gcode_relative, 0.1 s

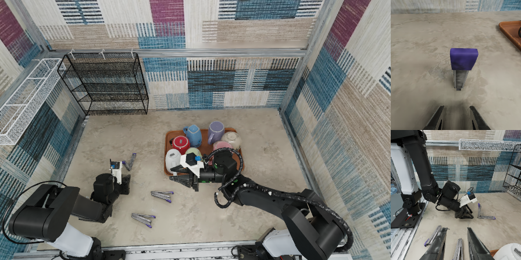R 222 16 229, 9 99 -7, 100 -9 0, 28. L 328 260 21, 84 -10 -53, -11 -99 2, 35. Camera -123 -58 883, 64 -1 -77, -3 -100 -2

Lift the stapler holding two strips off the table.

T1 G91 G1 X0.0 Y0.0 Z0.0 A0.0 B0.0 C0.0 S28.5
T2 G91 G1 X0.4 Y0.1 Z-2.5 A-0.1 B-0.3 C0.0 S36.0
